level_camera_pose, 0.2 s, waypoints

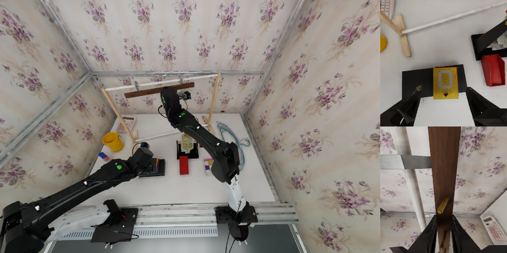R -126 382 576, -27 -1 96, 2 100 1, 24. L -230 654 288, 1 82 58, 100 1 -4, 81. Camera 791, 1 77 64, 100 -1 0
R469596394473499596502600501024 L442663322501582558600501496081

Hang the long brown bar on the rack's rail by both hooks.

R469598394473499596501600501000 L442663322502582558600501496082
